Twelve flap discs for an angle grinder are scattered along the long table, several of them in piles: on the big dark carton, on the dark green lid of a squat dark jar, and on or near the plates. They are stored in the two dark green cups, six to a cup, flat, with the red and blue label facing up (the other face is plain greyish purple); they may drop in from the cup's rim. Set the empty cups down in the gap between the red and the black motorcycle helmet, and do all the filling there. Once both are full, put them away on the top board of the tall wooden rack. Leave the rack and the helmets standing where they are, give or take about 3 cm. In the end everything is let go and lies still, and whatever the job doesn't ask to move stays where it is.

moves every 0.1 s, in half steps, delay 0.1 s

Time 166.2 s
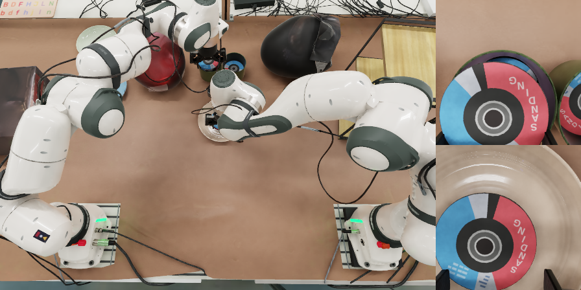C572 R500758353502600499600498506089e584626302 L482741415499600503600501507087e413647320

R479524514 L513514510498506499490
R480522512 L513510513501506498514
R485518509 L512498517
R492512504 L508498516
R499504502 L503498515
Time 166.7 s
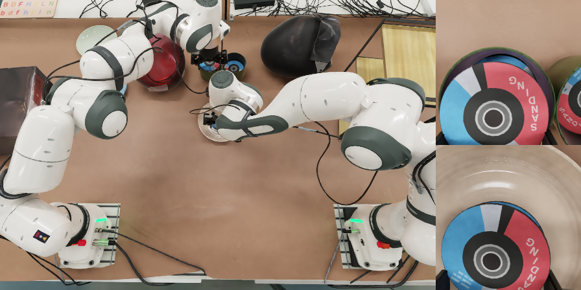C572 R497761355501600499600499506089e583629303 L483743415499600502600501504088e414649320

L503496512
R501492498 L501496508
R500490497 L499496504
R501490496 L499496502
R501492496 L498496499
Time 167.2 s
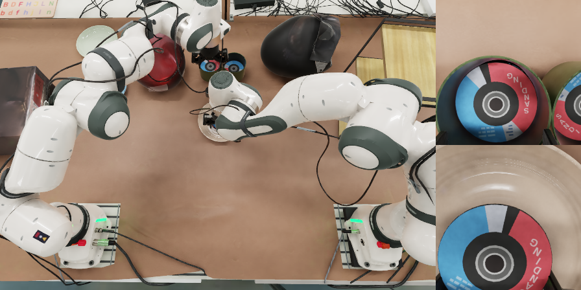C572 R497762355501600499600499506089e583630303 L484743417500600503600500504088e414651321

R502492497 L498496499
R502492497 L498496499
R502492497500500500482 L497480490
R502494497500500500482 L496462482
R505494496500500500482 L484436475
R505496496500500500484 L471412465498498499500
